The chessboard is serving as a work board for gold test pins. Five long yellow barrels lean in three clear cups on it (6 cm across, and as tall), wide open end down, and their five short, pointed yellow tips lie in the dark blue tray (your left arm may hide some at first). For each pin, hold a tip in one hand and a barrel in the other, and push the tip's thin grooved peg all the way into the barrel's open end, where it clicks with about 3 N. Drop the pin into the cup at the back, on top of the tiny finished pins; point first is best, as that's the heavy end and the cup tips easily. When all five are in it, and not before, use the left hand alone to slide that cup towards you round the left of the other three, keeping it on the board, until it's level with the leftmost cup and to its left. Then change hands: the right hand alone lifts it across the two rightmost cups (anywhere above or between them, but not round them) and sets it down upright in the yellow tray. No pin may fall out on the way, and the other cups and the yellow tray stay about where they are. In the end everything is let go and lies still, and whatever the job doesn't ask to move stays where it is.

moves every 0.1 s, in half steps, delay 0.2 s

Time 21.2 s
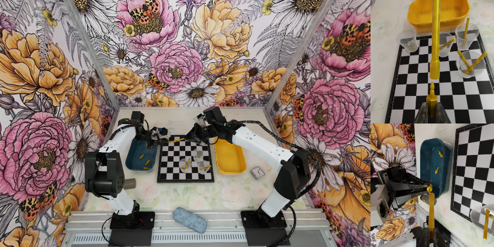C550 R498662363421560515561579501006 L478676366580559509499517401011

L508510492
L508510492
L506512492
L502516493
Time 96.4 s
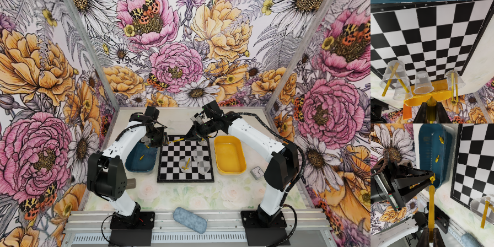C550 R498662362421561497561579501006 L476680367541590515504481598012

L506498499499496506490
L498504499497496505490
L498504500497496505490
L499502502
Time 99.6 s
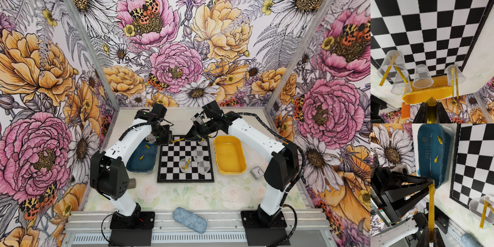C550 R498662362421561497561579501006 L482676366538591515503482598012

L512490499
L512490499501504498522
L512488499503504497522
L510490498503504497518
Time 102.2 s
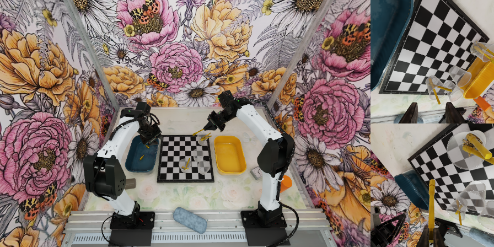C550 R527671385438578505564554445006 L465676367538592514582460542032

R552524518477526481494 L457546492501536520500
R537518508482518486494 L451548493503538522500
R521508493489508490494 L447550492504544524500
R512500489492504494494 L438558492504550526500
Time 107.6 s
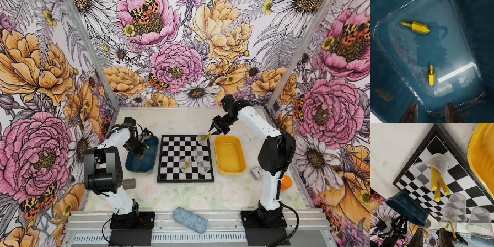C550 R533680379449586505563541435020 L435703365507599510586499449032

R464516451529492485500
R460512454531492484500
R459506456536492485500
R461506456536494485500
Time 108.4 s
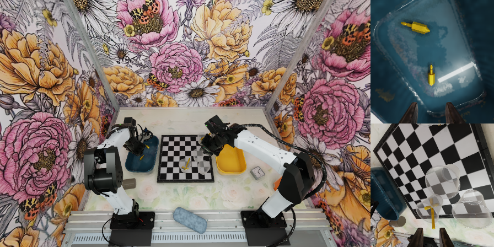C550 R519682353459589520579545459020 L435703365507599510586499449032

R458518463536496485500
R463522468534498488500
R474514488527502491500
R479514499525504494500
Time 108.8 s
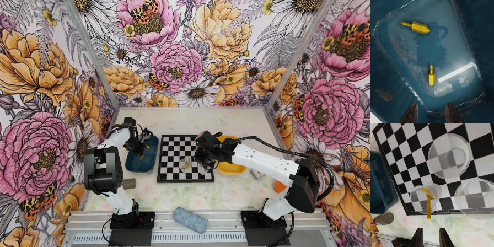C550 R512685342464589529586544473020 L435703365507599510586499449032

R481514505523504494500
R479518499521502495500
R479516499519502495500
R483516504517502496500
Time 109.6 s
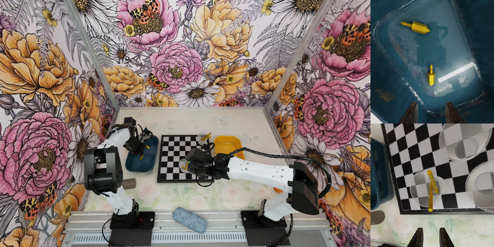C550 R506688336466585541588544482020 L435703365507599510586499449032

R491528504510502491500
R492528508508502492500
R495526512506504492500
R497524513504504493500
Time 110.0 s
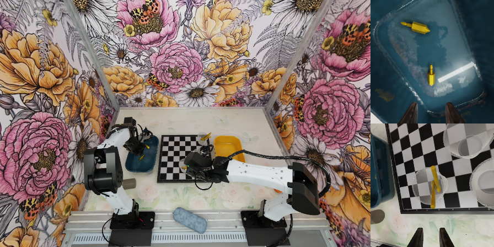C550 R505688334466584543588544485020 L435703365507599510586499449032

R499524513504504493500
R498524511504504493500
R498524511504504493500
R498520509503504495500
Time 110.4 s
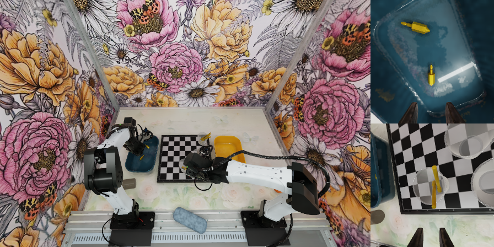C550 R505689335467583544589544484020 L435703365507599510586499449032

R499512506
R499502504
hold
hold
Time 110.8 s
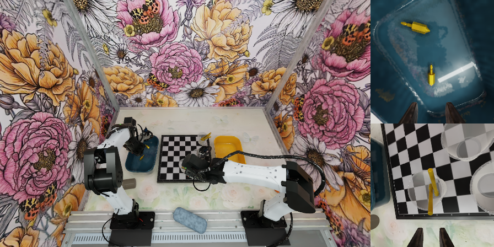C550 R505691336469583546589542484020 L435703365507599510586499449032

hold
hold
R495512505 L500520498
R490524511 L498540499
R487530513 L498554499
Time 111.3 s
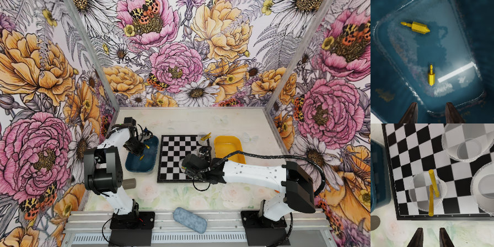C550 R505691336469583546589542483020 L435703365507599510586499449032

R489528515 L496552507502498500500
R491518514 L496540515506498501500
R491516514 L496528517508498500500
R492516516 L496524517508498500500
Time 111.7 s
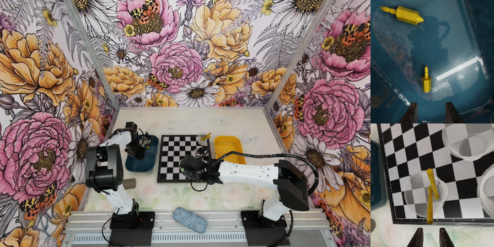C550 R503696337470584546589541483020 L434712363507600506586497449032

R493518514 L497520515506500501500
R494512510 L497514513
R498506507 L498514511
R499502504 L498514509
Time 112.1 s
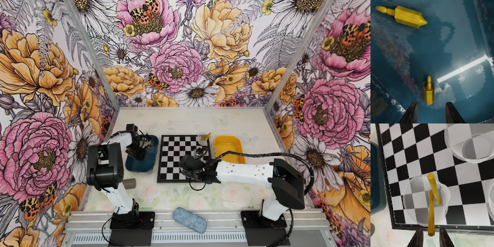C550 R502699339470583546589542483020 L434715364507599508586498449032

L498518507
L499518506
L499512506
L498506507
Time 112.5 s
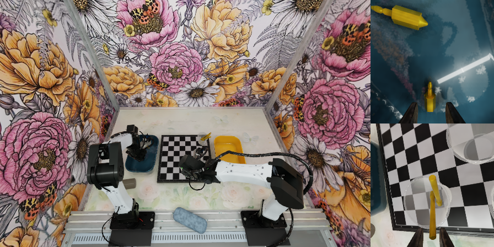C550 R501699340469583547589542483020 L434718364507599508586498449032

L498502507
R499502496 L499502506
L499502504
L499502504
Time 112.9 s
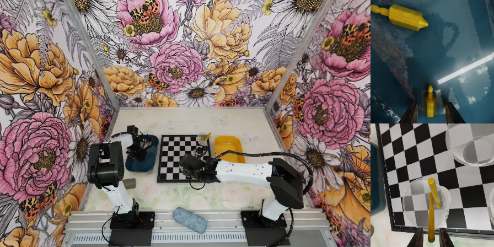C550 R502699340469583546589542484020 L434718364507599509586499449032

hold
hold
hold
hold
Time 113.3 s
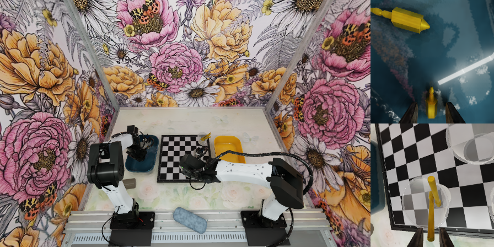C550 R502699340469584545589542484020 L434718365507599510586499449032

hold
R500498500500502500480 L500500500500500500468
R500498500500502500480 L500500500500500500468
R500498500500502500494 L500500500500500500487
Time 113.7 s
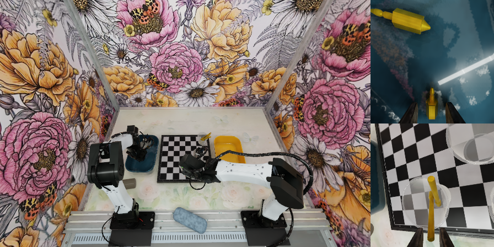C550 R502699340469584545589542484006 L434718365507599510586499449014

R500500500500502500494 L500500500500500500490
R500500500500502500494 L500500500500500500490
L500500500500500500490
R502492500 L500482500
R502484500 L500464500
R503478497 L500436500
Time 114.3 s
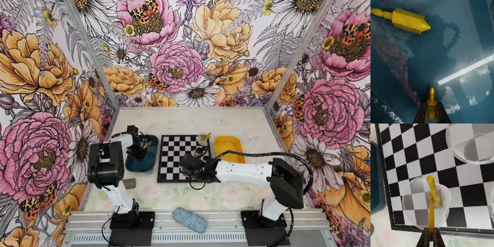C550 R501699340469583545589542483006 L434718365507599510586499449012

R505470497 L499408504
R505464497 L498386511506500501490
R505458497 L498376509506500501490
R503446495 L517402502511512493490
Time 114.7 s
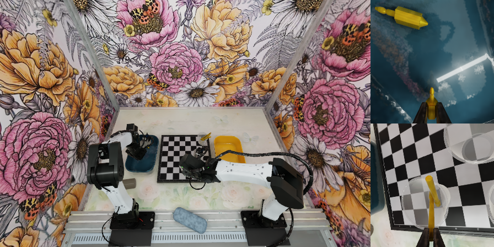C550 R502699339470584545590541483006 L434711365507599508586498449012

R502436493503500505494 L536430495513526487490
R500420492506500507494 L552448494516538482490
R500412490506498507494 L564454499522544478490
R501410494506498507494 L568456500523548476490
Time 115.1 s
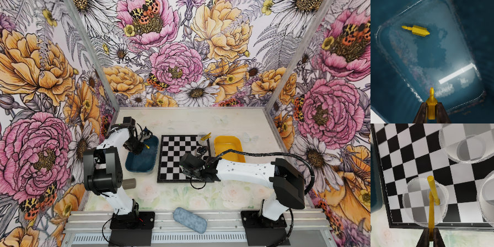C550 R504696338472585544590539482006 L436701366511599512582498443012

R504412499504498507494 L573456503525552475490
R504422507503494512494 L574454509528552473490
R502428516500490516494 L575454511530552472490
R497434523497486521494 L576452508530552472490
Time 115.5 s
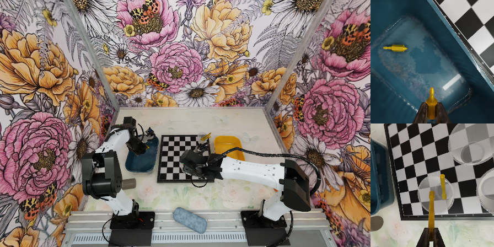C550 R503686338469584544589541483006 L444698365523596515568495427012

R491436529496482526494 L578450508530552472490
R482434527496478528494 L578448508532552472490
R474430527499476531494 L578448508532552470490
R470424528500474535494 L578446508532554470490
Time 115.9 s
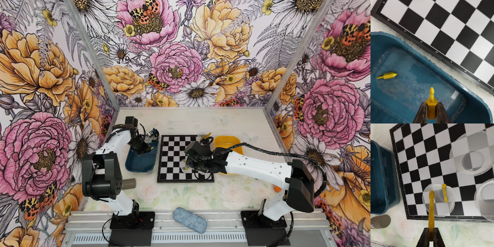C550 R505684343464585539587545483006 L452695366537591517549496413012

R468422528503474536494 L578444508532554470490
R468420528503474536494 L578442508532554470490
R466418529503474536494 L579442512533552467490
R466416529505472536494 L577440510531552468490
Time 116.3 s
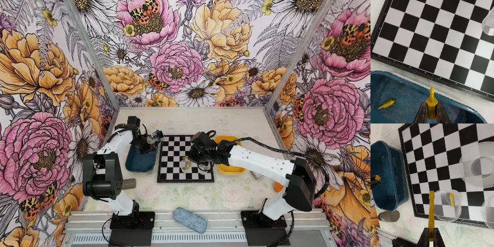C550 R505680348453582533583553486006 L461692366551585516527501404012

R466422529505472536494 L576442506529552468490
R468430528502472534494 L567442504526546471490
R468438528502472533494 L560442500522540472490
R467442526501474531494 L549450497515528478490
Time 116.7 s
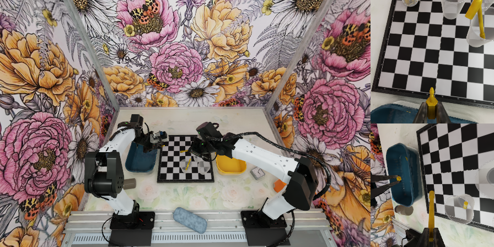C550 R503673354441576528577564491006 L469688367563577513506511401012

R468446522503476528494 L540456495510520483490
R471446515504476526494 L534462496507512486490
R474452510506480523494 L526464498505508486490
R476454510507482521494 L525464500505506488490
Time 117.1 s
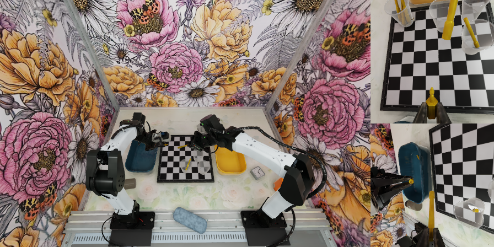C550 R502670358432571521571570493006 L472685367567574510497516401012

R476454510507484519494 L525464500505506488490
R477452514507484521494 L525462500505506488490
R479452517507484521494 L525462500505506488490
R481454515507484519494 L525462500505504488490
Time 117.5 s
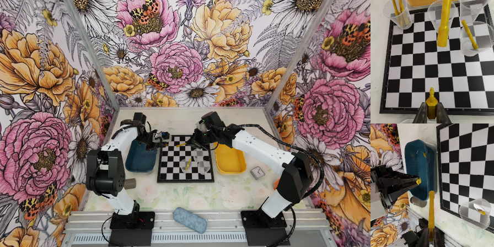C550 R501668360428567518568573495006 L473685366567573509496516401012

R480458511508486517494 L523462501505504488490
R480462503508488515494 L521462501505504488490
R484466500507490513494 L521462501505504488490
R484466502509490512494 L521462501505504488490
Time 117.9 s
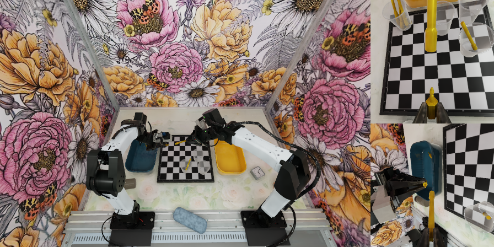C550 R500666362425565515565576496006 L474685366567573509496516401012

R486468501509490512494 L517466502504504491490
R486468501509492510494 L512476499502502493490
R488470503509494510494 L506484499
R491476504508496506494 L501494496
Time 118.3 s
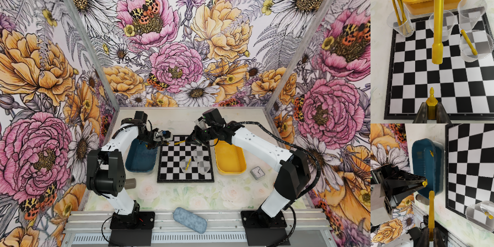C550 R499665361424563514564577497006 L476681367570570509494518402012

R494486501505496505494 L500494498
R498492500
hold
hold
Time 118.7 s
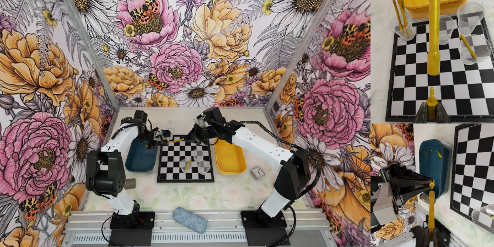C550 R498662362421560514561579502006 L476680367571570509495518402012

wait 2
L504496499
L511490495499498504490
L513488495
L510488498
L502494501501496504490
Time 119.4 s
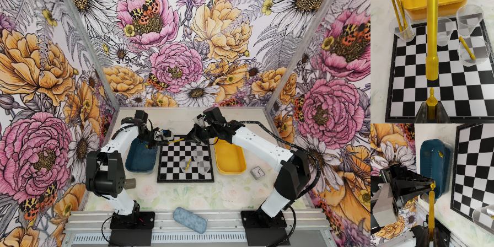C550 R498662362421560514561579502006 L478679365572569508494517402012

L499498504499496506490
L501500504501498506490
L503498503501498506490
hold
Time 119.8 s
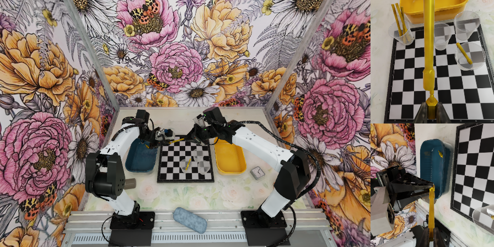C550 R498662362421560514561579502006 L479678365571570508495516401012

hold
hold
hold
hold
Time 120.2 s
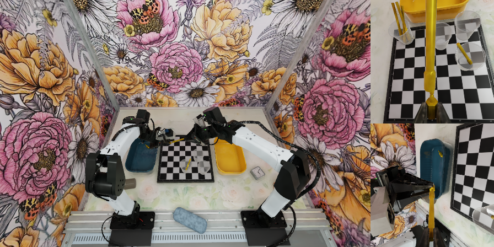C550 R498662362421560514561579502006 L479678365571570508496516401012

hold
hold
L496502501
L496502501
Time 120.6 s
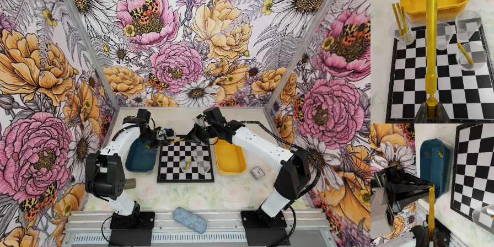C550 R498662362421560514561579502006 L480677365570571509495517402012

L502498501
L511492502
L515488501
L514488499
L512490497
L512490497
L514488497
